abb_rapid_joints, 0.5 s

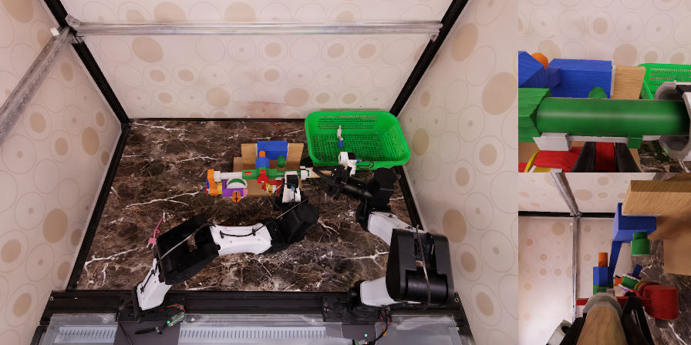R joints -1 86 33 50 -69 87, 349 -188 211, 46 89 -2, -1 -1 -100, 29. L joints -68 122 78 25 -67 -19, 343 -105 169, 99 3 -12, 3 -100 2, 15. Camera -89 -15 912, 53 0 -85, 0 -100 0
T_ROB_R: MoveAbsJ [-1.1,85.9,33.0,49.9,-69.4,86.9], vmax, fine, tool0;
T_ROB_R: g_MoveTo 28.9;
T_ROB_L: MoveAbsJ [-67.7,121.8,77.8,24.6,-67.3,-19.2], vmax, fine, tool0;
T_ROB_L: g_MoveTo 14.8;

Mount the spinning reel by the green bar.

T_ROB_R: MoveAbsJ [1.8,85.9,32.6,50.8,-66.9,87.5], vmax, fine, tool0;
T_ROB_R: g_MoveTo 0.0;
T_ROB_L: MoveAbsJ [-67.7,121.8,77.8,24.7,-67.3,-19.3], vmax, fine, tool0;
T_ROB_L: g_MoveTo 0.0;
